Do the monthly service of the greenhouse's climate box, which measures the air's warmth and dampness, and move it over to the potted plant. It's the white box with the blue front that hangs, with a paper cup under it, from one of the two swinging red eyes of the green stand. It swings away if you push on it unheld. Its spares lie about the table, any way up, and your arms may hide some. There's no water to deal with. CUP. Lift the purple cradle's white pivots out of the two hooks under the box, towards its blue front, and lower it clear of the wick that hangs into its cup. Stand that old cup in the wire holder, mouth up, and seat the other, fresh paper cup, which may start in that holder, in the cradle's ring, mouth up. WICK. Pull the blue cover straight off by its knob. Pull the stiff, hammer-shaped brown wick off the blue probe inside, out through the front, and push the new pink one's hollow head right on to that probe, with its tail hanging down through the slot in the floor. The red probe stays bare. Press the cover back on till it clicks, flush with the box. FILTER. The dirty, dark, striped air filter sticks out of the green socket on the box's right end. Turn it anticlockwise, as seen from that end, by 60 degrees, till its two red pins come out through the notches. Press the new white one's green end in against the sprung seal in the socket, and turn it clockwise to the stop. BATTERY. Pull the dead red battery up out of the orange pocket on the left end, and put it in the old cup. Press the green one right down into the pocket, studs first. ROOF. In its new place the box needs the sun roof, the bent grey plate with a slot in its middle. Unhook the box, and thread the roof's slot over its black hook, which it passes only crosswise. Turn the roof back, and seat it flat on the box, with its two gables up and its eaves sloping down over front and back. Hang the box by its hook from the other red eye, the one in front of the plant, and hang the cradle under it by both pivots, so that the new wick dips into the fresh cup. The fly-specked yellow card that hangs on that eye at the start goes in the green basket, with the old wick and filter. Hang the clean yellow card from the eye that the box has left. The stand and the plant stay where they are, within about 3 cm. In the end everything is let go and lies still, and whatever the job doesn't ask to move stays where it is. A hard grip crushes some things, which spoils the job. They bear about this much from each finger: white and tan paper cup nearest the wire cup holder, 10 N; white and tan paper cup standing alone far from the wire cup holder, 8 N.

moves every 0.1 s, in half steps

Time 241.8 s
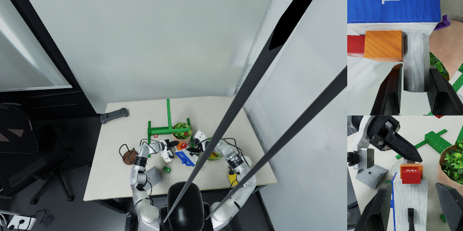C552 R516704352419551529540512591051e575679300 L504717358570552549434573518024e454698304

R501496501
hold
R490506501
R481512503501500501500
R478514506
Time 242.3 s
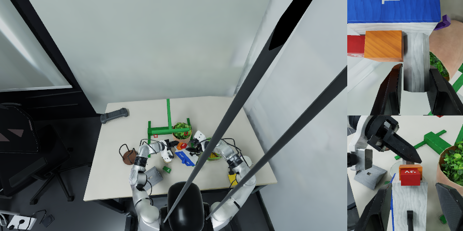C552 R514705353419550530540511591051e575680300 L504717358570552549434573518024e454698304

R480510502501500501500
R483508502
R483510502
R481510503
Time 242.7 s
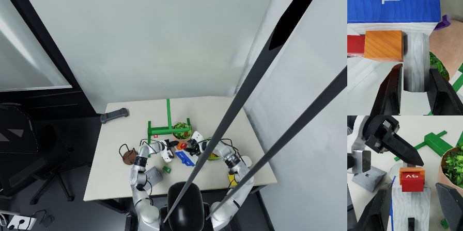C552 R512706354419550530540510591051e574681302 L504717358570552549434573518024e454698304

R483510505
R487510504
R494508503
R499506501
